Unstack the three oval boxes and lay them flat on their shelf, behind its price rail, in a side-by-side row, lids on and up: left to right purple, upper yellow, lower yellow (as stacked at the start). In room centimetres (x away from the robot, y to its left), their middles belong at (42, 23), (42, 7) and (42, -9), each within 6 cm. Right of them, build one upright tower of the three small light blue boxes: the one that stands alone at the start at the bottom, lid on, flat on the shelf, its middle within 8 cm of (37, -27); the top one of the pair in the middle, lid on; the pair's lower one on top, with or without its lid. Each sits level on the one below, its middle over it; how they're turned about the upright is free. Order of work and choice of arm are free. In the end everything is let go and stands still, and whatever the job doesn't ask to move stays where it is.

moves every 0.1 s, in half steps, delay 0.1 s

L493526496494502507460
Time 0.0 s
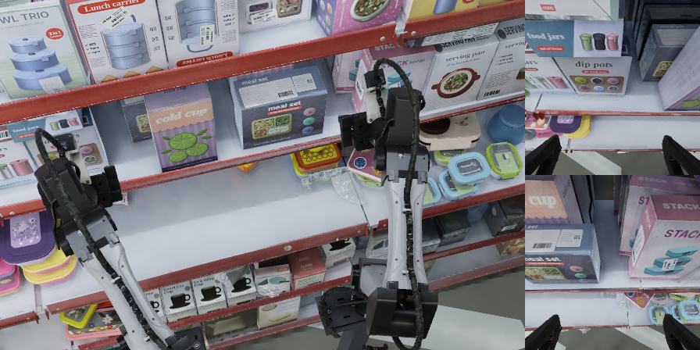C558 R546758447480556581597499524094 L412759412478557579597501526093

L487552493490502514460
L480576487486504523461
L475578486485504529481
L468570488487504536490
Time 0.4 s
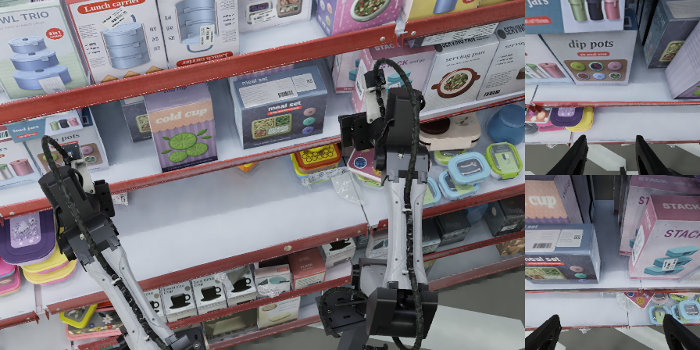C558 R546758447480556581597499524094 L411770410477562575597506524041

L465564492489506538500
L463566493489506538500
L463564493489506538500
L463564493488506540500
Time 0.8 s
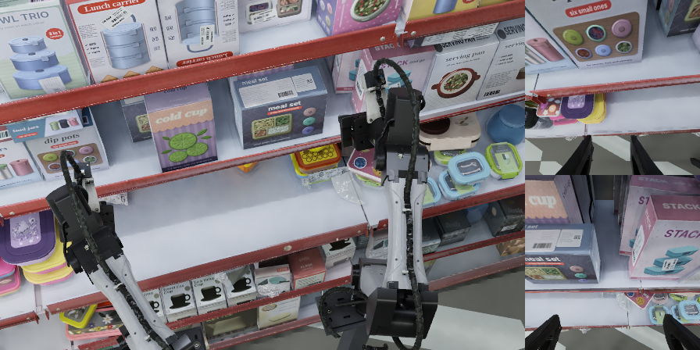C558 R546758447480556581597499524094 L408785407471566569596521520036

L463562493488506540500
L462558495490506541500
L462558497490506541500
L459558499490506541500
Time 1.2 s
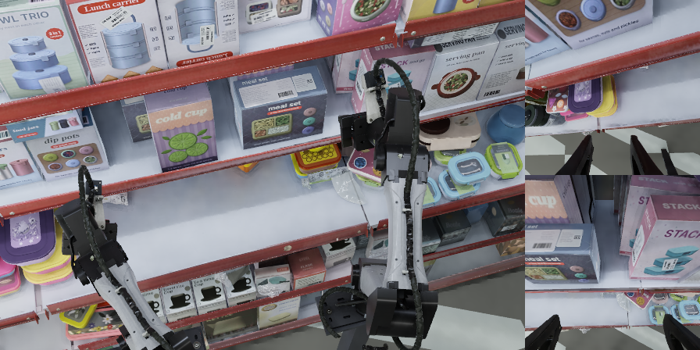C558 R546758447480556581597499524094 L405799404464568564592536513036

L461552501491506539500
L458552504488506540500
L455554506488506542500
L460546505489506538500
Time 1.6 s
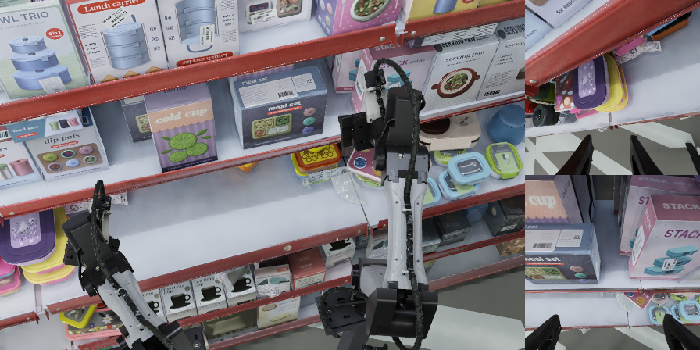C558 R546758447480556581597499524094 L401812402456568559586551506036

L457544508490506543500
L454542514489506547500
L459526517494506542500
L457522525494508544500
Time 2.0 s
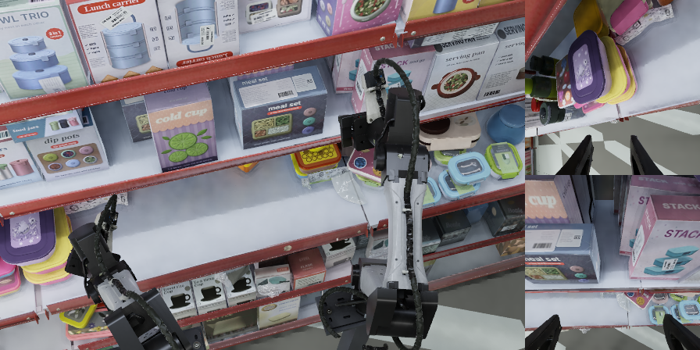C558 R546758447480556581597499524094 L397827400449569551578562495036

L449518531492508550500
L445524540490510553500
L445520540487510554500
L452484540501506548500
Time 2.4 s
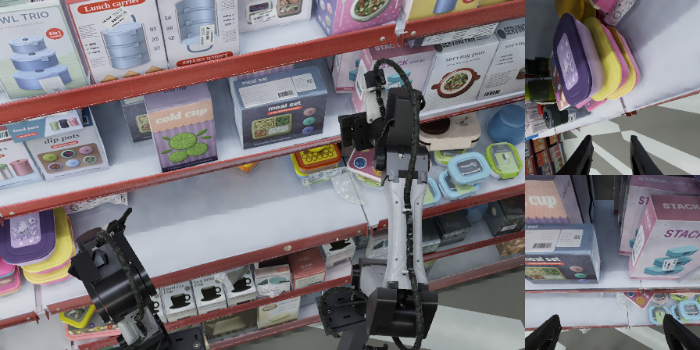C558 R546758447480556581597499524094 L393839401442569544568571480036

L453474544505506547500
L452474546506506543500
L458492539499506537500
L465488533501504531500
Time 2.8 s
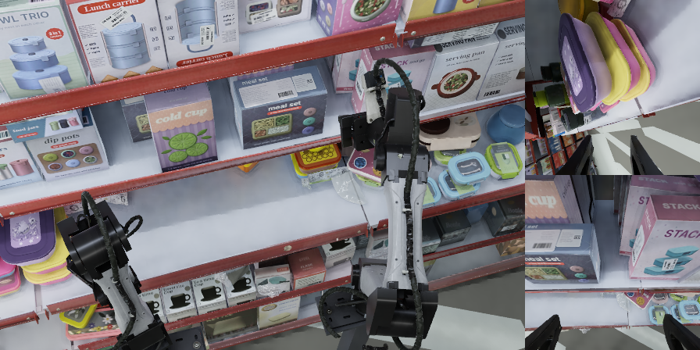C558 R546758447480556581597499524094 L388843404433561543554579473036

L467480533506502526500
L472482530508502520500
L474488525507500516500
L477494519505500512500
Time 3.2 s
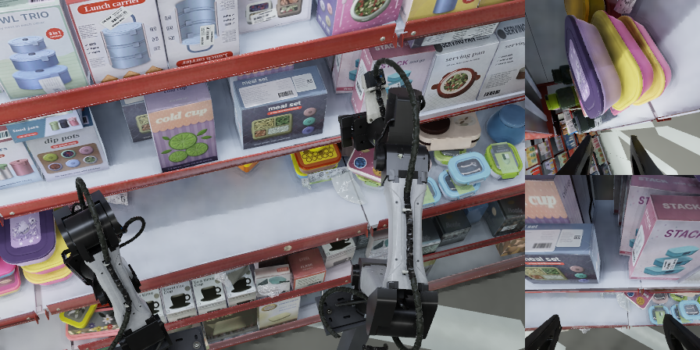C558 R546758447480556581597499524094 L384843408428554543546584471036

L478496515504500509500
L480498516504500509500
L481498512504500509500
L486498509503500507500
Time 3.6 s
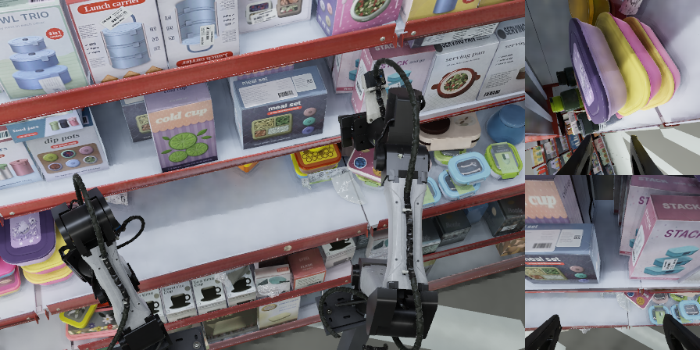C558 R546758447480556581597499524094 L382844410427551544542586471036

L488496505
L490492506
L491494504
L493496504
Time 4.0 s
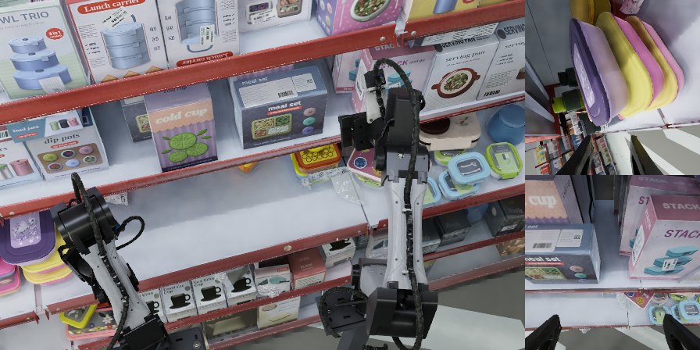C558 R546758447480556581597499524094 L382844410426550545541586471036

L493496504
L495498503
hold
hold
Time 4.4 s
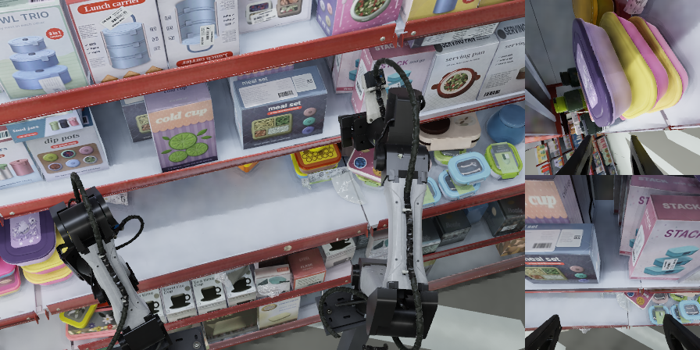C558 R546758447480556581597499524094 L381843411425549545540587472036

hold
hold
L486510509500498500500
L474518516502496500500
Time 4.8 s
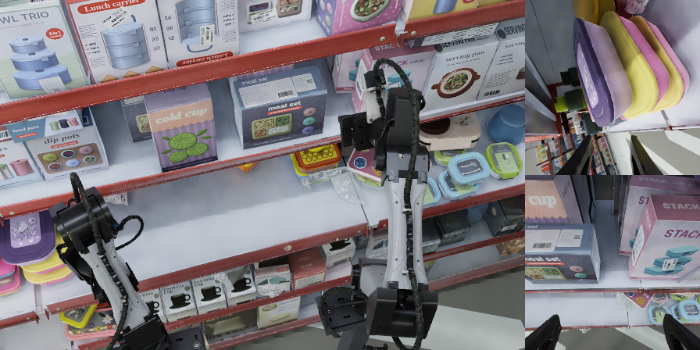C558 R546758447480556581597499524094 L380844411425549545540587472036

L475516517
L478514515502496500500
L480510514
L478512513502496500500
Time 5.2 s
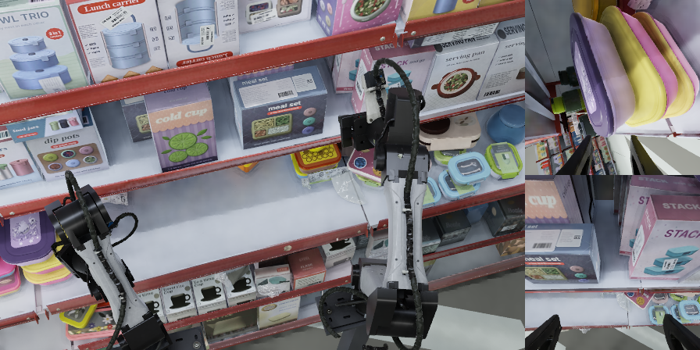C558 R546758447480556581597499524094 L376846414424548544540588474036

L484512508
L488512505
L488510505500498500500
L486510505
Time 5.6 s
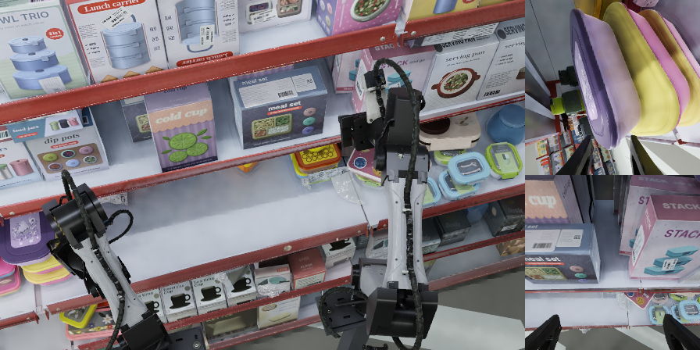C558 R546758447480556581597499524094 L373847415423547543540588476036

L488510507500498500500
L490508508
L493506504
L498506501
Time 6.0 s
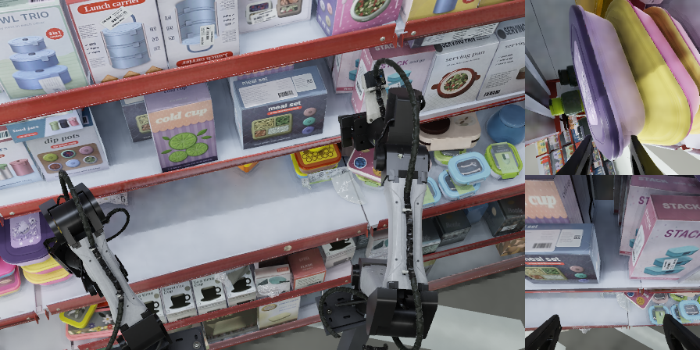C558 R546758447480556581597499524094 L371848417422546543539589477036

L501506496
L502504499
L502504499
L502504499
L502504499
L502504499
L502504499
L502504499
hold
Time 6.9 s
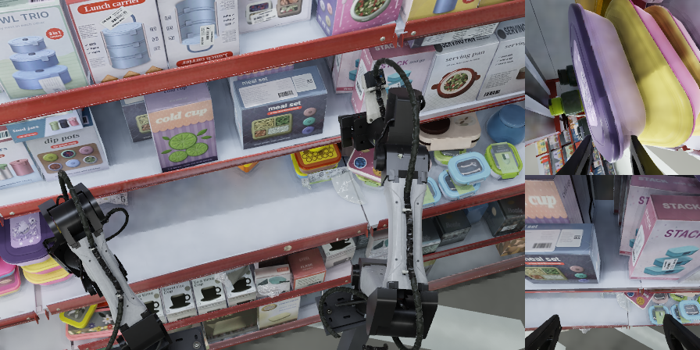C558 R546758447480556581597499524094 L370849417422546542540589477036

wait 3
L501502496
L501506494500498498500
L501506494499498498490
L501504494500498498490
L501502494500498498489
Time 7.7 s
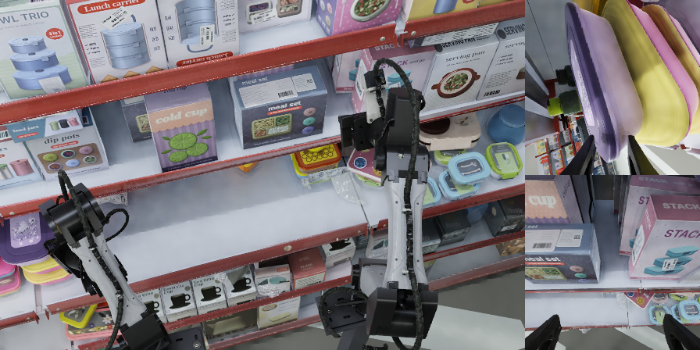C558 R546758447480556581597499524094 L371849416422547542540588476029

L501502496500498500494
L501502496500498500493
L499502496500498500495
L499500496502498500492
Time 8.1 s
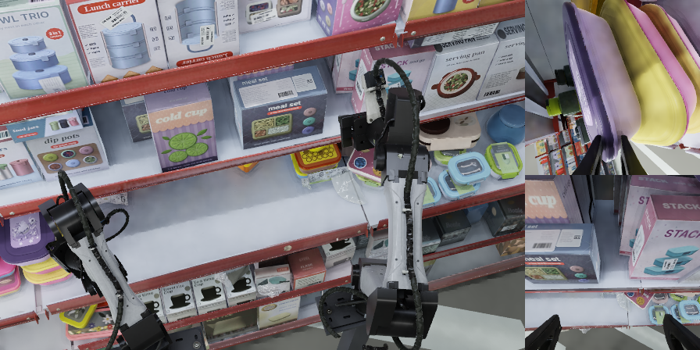C558 R546758447480556581597499524094 L371850416422547542540588476018

L500500498502498500494
L500502498500500498492
L500502498500500498494
L500504498500500498487
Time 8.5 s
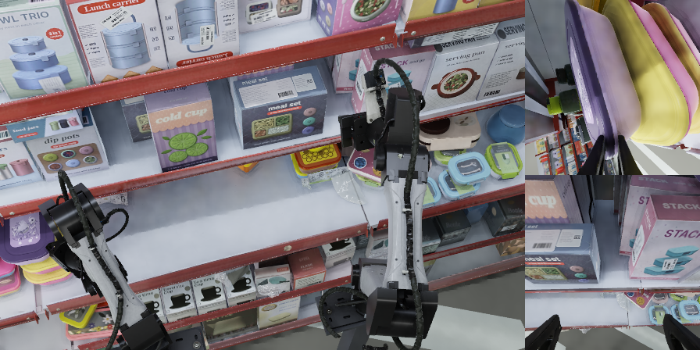C558 R546758447480556581597499524094 L370849416422546541540589477014

L500504498498500500487
L500482498503500505487
L500462498506502510490
L500446500507502514490
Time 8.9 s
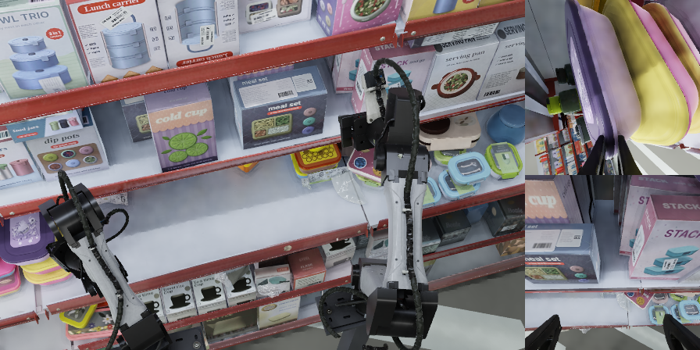C558 R546758447480556581597499524094 L371849416422546541540589477013

L497430505510502519490
L491432512510502519490
L488438518512502519490
L482440523514500518490
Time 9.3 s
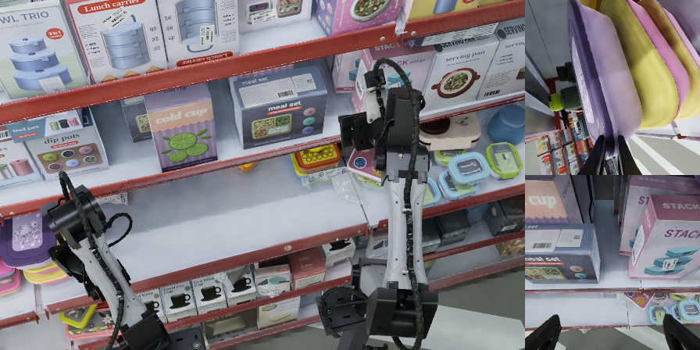C558 R546758447480556581597499524094 L373848413422547541540588475013

L484442523514500518490
L484442523514500518490
L482442523514500518490
L483444521517498516490
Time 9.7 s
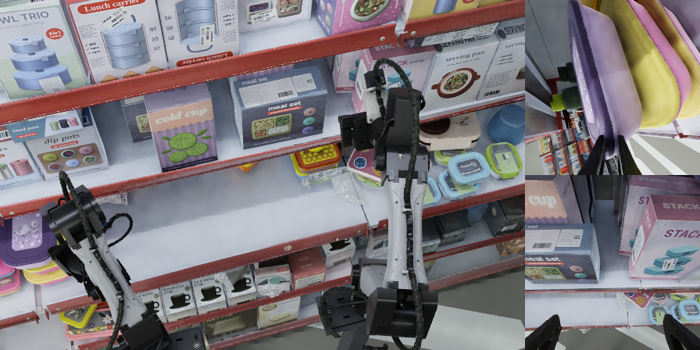C558 R546758447480556581597499524094 L372847413421546541538589474013

L485452519516498512490
L489466514512498509490
L493480511509500506490
L498494508
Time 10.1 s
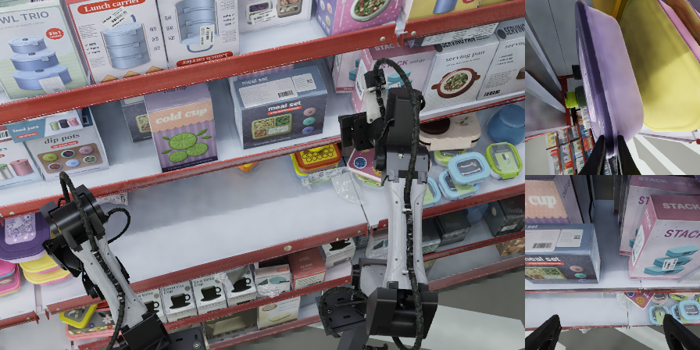C558 R546758447480556581597499524094 L370841415418539543533592479012

L501500506
L501506504
L501508502
L502510500
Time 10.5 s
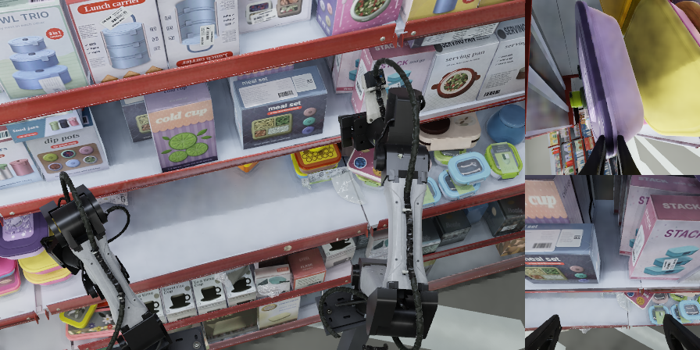C558 R546758447480556581597499524094 L370839416418536544532593482012

L502510499
L502510499
L502510499
L502508499
L502506499
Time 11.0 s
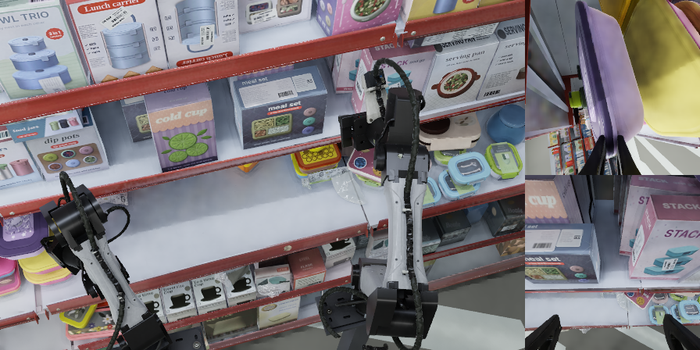C558 R546758447480556581597499524094 L370840416418537543532593481012

hold
hold
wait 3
L527500500
L553500500500500498490
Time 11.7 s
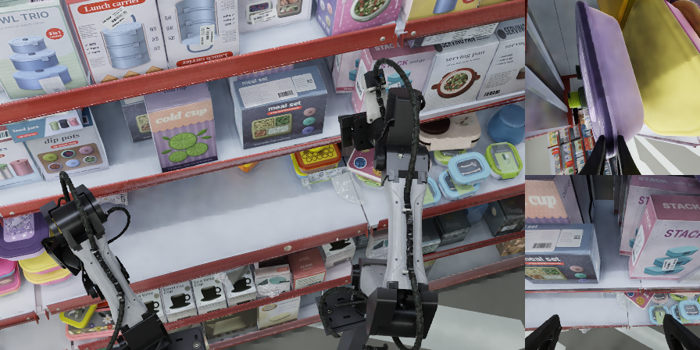C558 R546758447480556581597499524094 L370840416418537543532593481012

L579500498
L586500492500492498490
L578492483504486501490
L572488482506480501490
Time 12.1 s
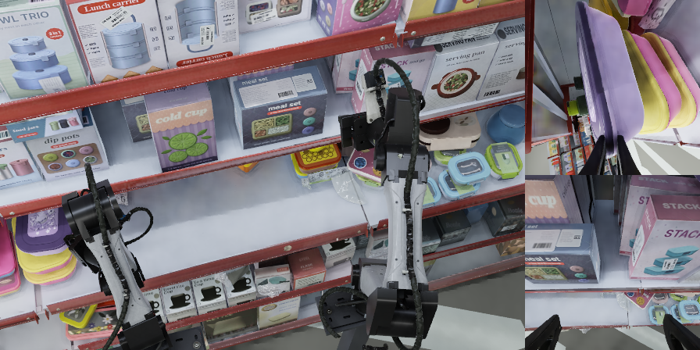C558 R546758447480556581597499524094 L384842419422540548532592477012

L569486479506478501490
L567486479504478501490
L566488481501478502490
L565494478497476503490
